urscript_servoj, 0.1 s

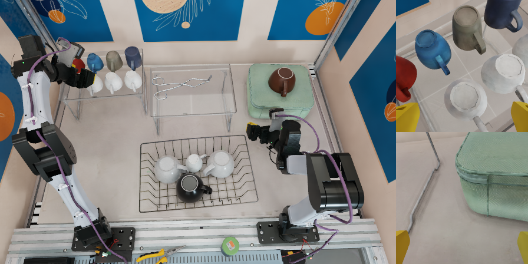R joints 0 88 23 40 -15 4, 381 -265 82, 87 25 -42, 19 -97 -17, 93. L joints 19 119 120 -55 32 37, 521 382 243, 64 -34 -69, -49 -87 -3, 80. Camera -144 2 964, 49 -2 -87, -4 -100 0
servoj([-0.0084, 1.5394, 0.4003, 0.7052, -0.2595, 0.0707]) # right
rq_move(0) # right
servoj([0.3304, 2.0740, 2.1023, -0.9649, 0.5535, 0.6533]) # left
rq_move(37) # left

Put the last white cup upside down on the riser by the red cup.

servoj([0.3098, 2.0099, 2.1335, -1.0424, 0.5576, 0.6003]) # left
